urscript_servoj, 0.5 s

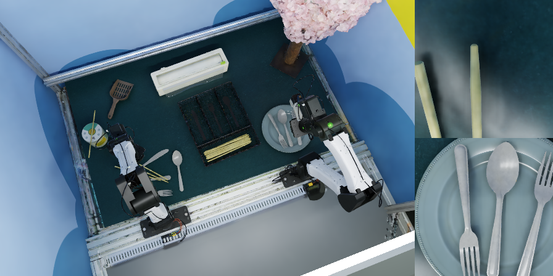R joints 7 47 58 -78 3 7, 164 -293 189, 39 0 -92, 0 -100 0, 22. L joints 9 97 59 -53 0 -34, 274 345 31, -2 0 -100, 67 -74 -1, 15. Camera -124 168 1364, 28 -10 -95, -33 -94 0
servoj([0.1259, 0.8235, 1.0053, -1.3619, 0.0514, 0.1151]) # right
rq_move(193) # right
servoj([0.1522, 1.6848, 1.0250, -0.9224, 0.0051, -0.5931]) # left
rq_move(214) # left

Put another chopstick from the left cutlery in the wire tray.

rq_move(192) # right
servoj([0.1662, 1.6904, 1.0117, -0.8975, 0.0129, -0.5890]) # left
rq_move(215) # left
